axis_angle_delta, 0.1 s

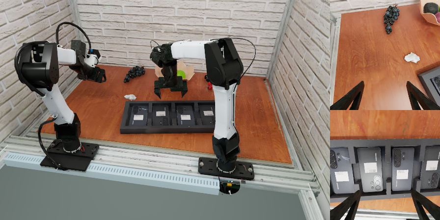R 273 -58 133, 25 -1 -97, 16 -99 5, 92. L 357 321 144, 68 -13 -72, -18 -98 0, 77. Camera -601 -174 701, 80 13 -59, 16 -99 0

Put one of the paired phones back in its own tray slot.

right position: -0.2 -1.2 2.8; rotation: 0.94 0.06 0.34 2.3; gripper: 9.2
left position: 0.0 0.0 0.0; rotation: 0.71 -0.67 0.22 0.1; gripper: 7.7
